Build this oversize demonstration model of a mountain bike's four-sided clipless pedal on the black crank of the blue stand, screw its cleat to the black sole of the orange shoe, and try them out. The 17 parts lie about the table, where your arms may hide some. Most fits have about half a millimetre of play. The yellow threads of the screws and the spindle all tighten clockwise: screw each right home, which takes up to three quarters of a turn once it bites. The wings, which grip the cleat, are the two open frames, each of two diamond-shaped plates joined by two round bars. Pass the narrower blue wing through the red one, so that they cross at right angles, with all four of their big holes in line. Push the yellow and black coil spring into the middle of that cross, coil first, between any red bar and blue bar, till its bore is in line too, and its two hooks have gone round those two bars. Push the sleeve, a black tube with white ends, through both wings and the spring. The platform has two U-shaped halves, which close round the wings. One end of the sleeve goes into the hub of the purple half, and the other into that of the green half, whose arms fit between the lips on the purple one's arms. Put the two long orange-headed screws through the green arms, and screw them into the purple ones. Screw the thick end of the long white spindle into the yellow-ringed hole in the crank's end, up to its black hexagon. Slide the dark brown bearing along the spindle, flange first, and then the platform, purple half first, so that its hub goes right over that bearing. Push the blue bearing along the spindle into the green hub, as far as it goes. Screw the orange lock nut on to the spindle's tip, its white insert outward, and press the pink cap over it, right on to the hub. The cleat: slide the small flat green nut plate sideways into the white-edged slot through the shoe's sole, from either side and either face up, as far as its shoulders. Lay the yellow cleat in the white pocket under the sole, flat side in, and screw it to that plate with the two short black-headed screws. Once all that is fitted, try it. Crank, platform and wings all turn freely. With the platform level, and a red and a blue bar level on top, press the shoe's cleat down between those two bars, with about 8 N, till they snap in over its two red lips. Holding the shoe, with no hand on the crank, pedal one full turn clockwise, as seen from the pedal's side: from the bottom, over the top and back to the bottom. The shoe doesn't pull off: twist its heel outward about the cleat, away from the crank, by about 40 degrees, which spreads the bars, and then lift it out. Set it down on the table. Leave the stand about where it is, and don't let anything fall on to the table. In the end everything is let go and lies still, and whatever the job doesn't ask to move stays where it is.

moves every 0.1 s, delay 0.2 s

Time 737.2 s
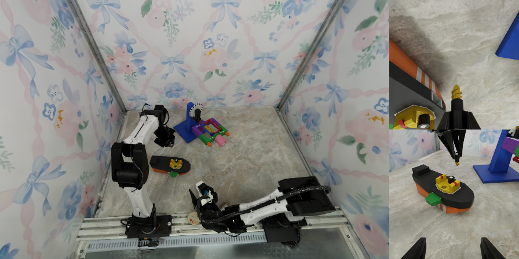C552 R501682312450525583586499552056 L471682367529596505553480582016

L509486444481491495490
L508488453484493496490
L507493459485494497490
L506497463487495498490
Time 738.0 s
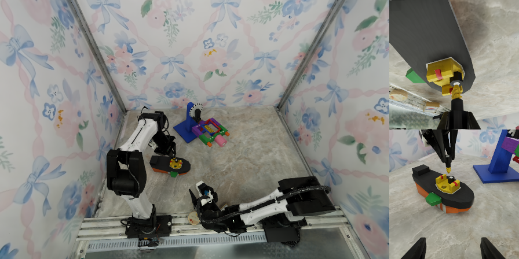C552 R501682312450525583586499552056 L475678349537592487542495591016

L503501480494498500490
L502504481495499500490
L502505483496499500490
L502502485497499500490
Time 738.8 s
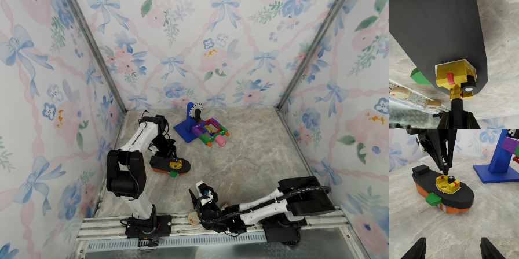C552 R501682312450525583586499552056 L475682346538591485540499592016

L502496485497499500490
L502496487497499500490
L501497490497499500490
L500499493497500500490
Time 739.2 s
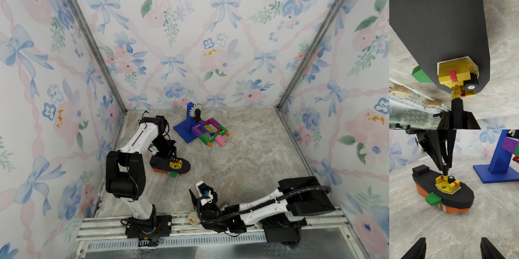C552 R501682312450525583586499552056 L476681345538591485540499592016

L500501496
L500501498
hold
hold
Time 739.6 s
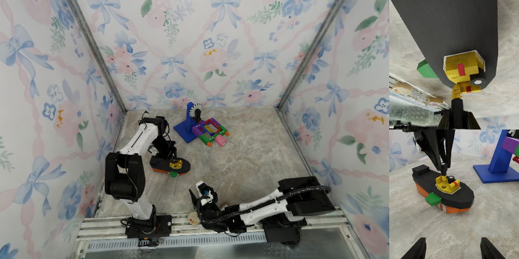C552 R501682312450525583586499552056 L476680343538591483539501592016

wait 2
L499504500500500500508
L499506500
L499509501
L499509504
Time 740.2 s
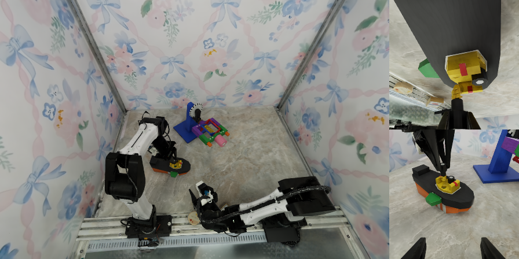C552 R501682312450525583586499552056 L476681342538591482539502592017

L499509506
L499510507503500499500
L499511507503500499500
L500511506503500499500
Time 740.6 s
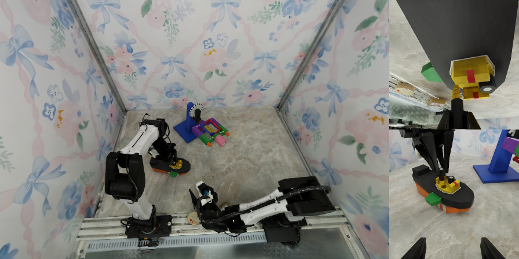C552 R501682312450525583586499552056 L476683341538590481539503592017

L500511507503500499500
L499514507503500500500
L499516507
L498519507
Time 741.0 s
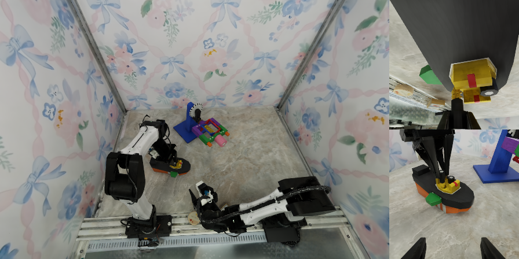C552 R501682312450525583586499552056 L476684341539590482539502592017

L498519508
L498519507
L498518507
L498518506
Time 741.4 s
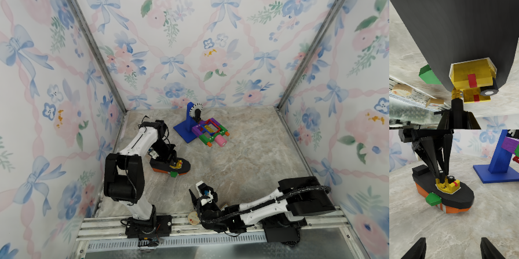C552 R501682312450525583586499552056 L476684341541590483538500592017

L497518506
L497518506
L497518506
L497518506
L497518506
L497518506
L497518506
L497518506
L497518506
L497514507
L497510507
L497506507502500502500
L497502508502500502500
L497498508502500502500
L497494508502500502500
L497494508502500502500
L497496507
L497499506
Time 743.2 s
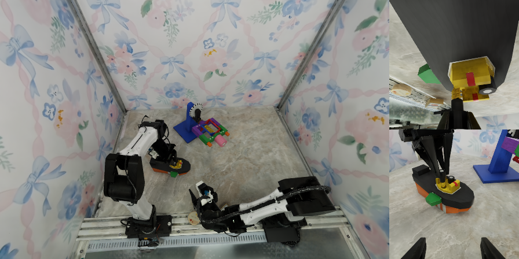C552 R501682312450525583586499552056 L476683342541590483538500592017

L497500506
L497499506
L497499506
L498500505
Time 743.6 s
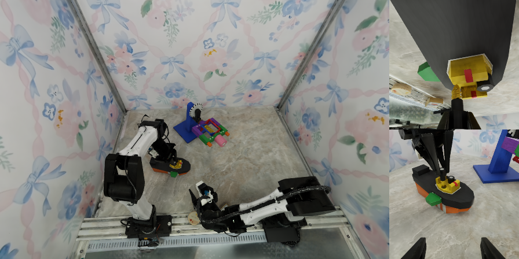C552 R501682312450525583586499552056 L476683342541590484538500592017

L498501503
L499501502
hold
hold
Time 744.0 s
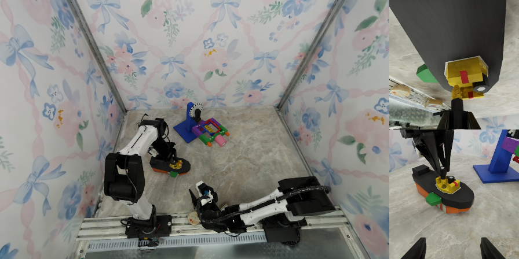C552 R501682312450525583586499552056 L476683343539590484538500592017

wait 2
L500503500
L500505500
L501508500
L501510499
L501512498
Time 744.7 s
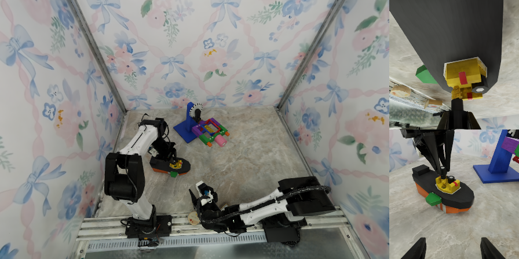C552 R501682312450525583586499552056 L476683343539591484538499592017

L500513498
L501513498
L501513498
L501513498
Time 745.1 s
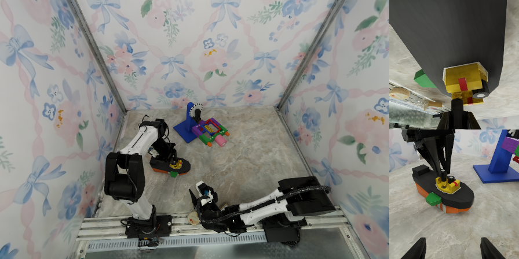C552 R501682312450525583586499552056 L476685343539591485538499592017

L501513499
L501512500
L501509500
L501507500
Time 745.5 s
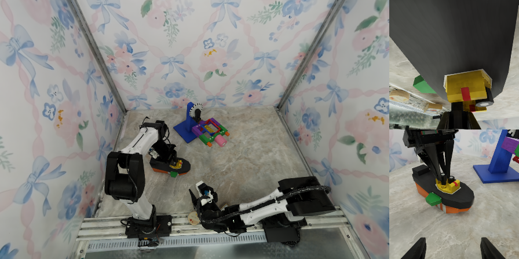C552 R501682312450525583586499552056 L476687343539591484538499592017

L501506499
L501505499
L501505500
L501503500
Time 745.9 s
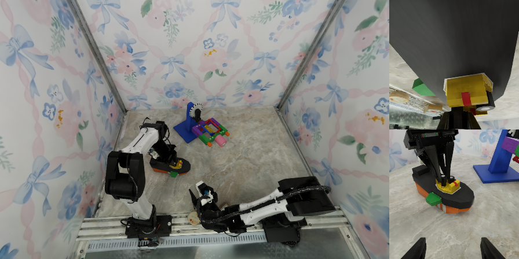C552 R501682312450525583586499552056 L476688343539591484538500592017

L500502500
hold
hold
hold
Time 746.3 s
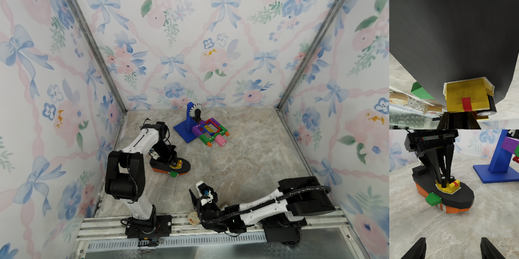C552 R501682312450525583586499552056 L476689343539591484538499592017

hold
L500500499500500500514
L500500499500500500511
L500500499500500500506
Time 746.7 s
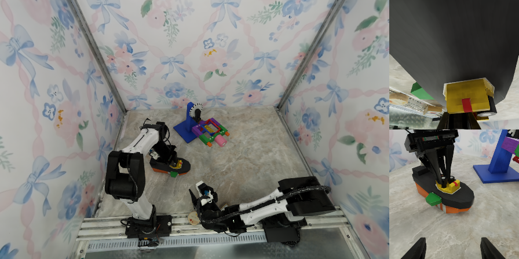C552 R501682312450525583586499552056 L476689343539591485538499592019

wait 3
L498493500
L496486501
L496478501501503502500
L497471501503506504500
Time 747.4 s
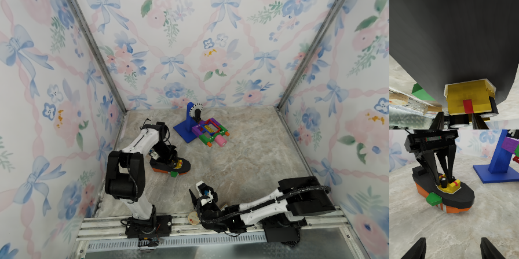C552 R501682312450525583586499552056 L476689343539591484538499592028

L497474498506511508500
L496480494507516511500
L496485492508519512500
L495487496510520513500
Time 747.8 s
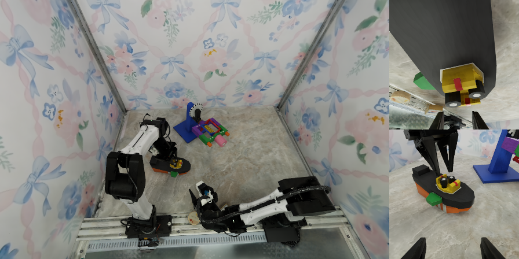C552 R501682312450525583586499552056 L476684344535593485543498590028

L494489499511520514500
L495489500512521514500
L495489502513521514500
L495489504513521514500
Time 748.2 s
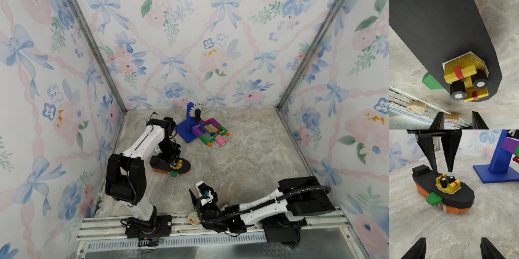C552 R501682312450525583586499552056 L477682342520597486559499580028

L494493506512516511500
L494497507510512509500
L494500507508509507500
L496504505507508506500
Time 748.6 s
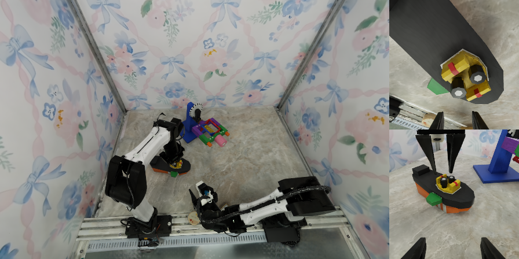C552 R501682312450525583586499552056 L477682341507599492573501568028

L497504504506508505500
L497501504506506503500
L497497505505505502500
L498495505505503501500
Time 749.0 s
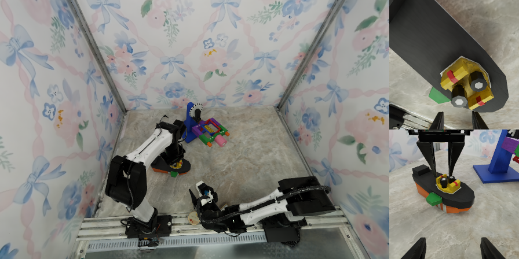C552 R501682312450525583586499552056 L476684342501600495577503564028

L498494504504503501500
L498495503503503500500
L498494502503503500500
L499495502503502500500
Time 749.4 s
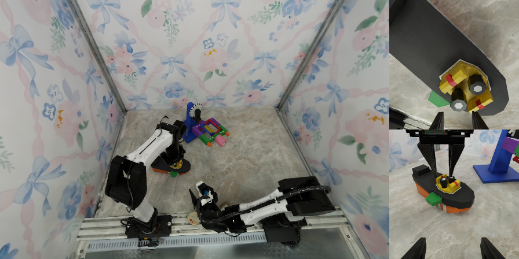C552 R501682312450525583586499552056 L476685342500600497578502562028

L499497502
hold
hold
hold
